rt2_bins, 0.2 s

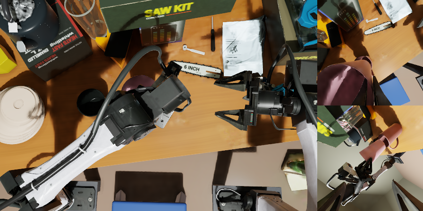R 277 -151 286, 13 93 -33, -64 -18 -75, 91. L 280 7 248, 42 -13 -90, -47 -88 -9, 10. Camera 109 -3 954, 22 1 -98, 3 -100 0

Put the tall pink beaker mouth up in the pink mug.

0 128 128 128 128 128 128 0 128 128 128 128 128 129 255
